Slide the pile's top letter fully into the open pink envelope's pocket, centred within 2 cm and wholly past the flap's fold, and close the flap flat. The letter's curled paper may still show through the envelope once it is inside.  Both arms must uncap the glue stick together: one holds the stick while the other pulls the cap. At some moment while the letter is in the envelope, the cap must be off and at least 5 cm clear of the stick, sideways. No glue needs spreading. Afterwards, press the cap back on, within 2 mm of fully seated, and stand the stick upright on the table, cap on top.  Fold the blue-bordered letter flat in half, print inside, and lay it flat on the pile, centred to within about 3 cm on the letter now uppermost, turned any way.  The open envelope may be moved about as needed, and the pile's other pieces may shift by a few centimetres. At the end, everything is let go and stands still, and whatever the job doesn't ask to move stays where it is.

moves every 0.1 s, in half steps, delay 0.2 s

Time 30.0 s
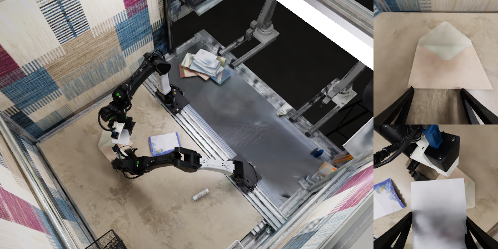C563 R399844414485594470406495534085 L402870389444557559573501568085

R367572564501556508490 L504506501
R394580550503542510490 L503506500
R433576522500524513490 L504506498
R460578507501512511490 L503506500
R476558499503506510490 L503506500
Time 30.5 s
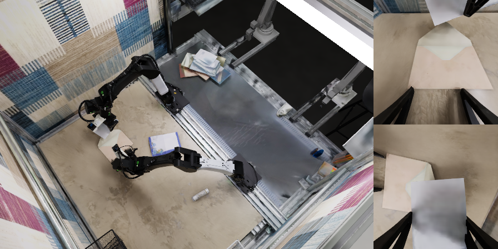C563 R381856426478595477421496561085 L402870389444557560573502568085

R475534496503504512490 L503506500
R477516497503504512490 L503506500
R480514500504504511490 L503506500
R486516502504504508490 L503506500
R488516503505504506490 L503506500
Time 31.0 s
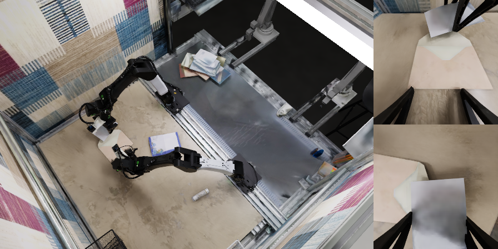C563 R379861426476594476422495562085 L402870389444557560573502568085

R490514503504502505490 L503506500
R493512502 L503506500
R497506500 L504506498
L504506498
L504506498
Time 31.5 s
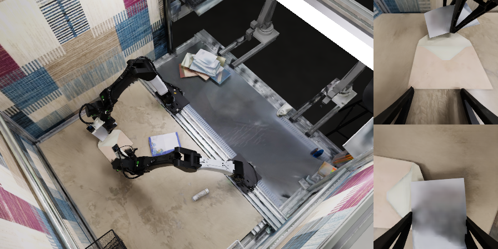C563 R377863427473594479423492563085 L402870389444557560573502568085

L503506500
L503506500
R506508489503498502490 L503506500502500497500
R510516477507496508490 L503506500504500495500
R511524479507496508490 L503506500505500494500
R507528485504500505490 L503506502505500494500
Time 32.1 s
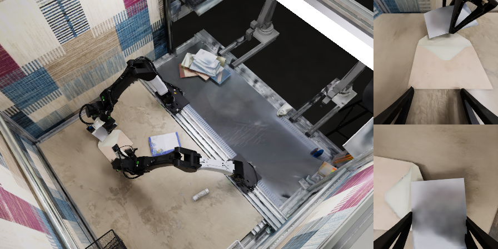C563 R378864425472594479422490562085 L402870389444557560573502568085

R497522498 L503506502503500492500
R493514500 L504506501503498492500
R493508502 L504506501502498494500
R495508504 L504504501502498494500
R499508502 L504506501502498494500
